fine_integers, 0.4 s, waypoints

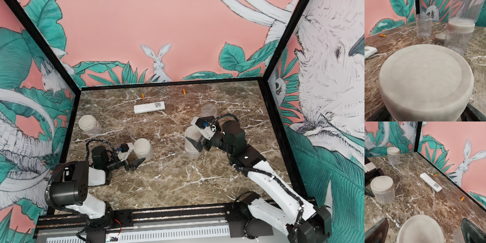R 286 -84 280, 62 71 -32, 78 -59 20, 90. L 285 174 72, 47 -85 -25, -87 -48 2, 82. Camera -82 -28 992, 49 -1 -87, -6 -100 -2
28630,-8442,28007,-19790,-11644,-15557,8964,28507,17422,7151,18041,-10475,13771,8203

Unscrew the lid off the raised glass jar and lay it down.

28659,-484,28459,-17480,-13696,-15604,9059,32394,11214,19132,16737,-11937,16468,6560
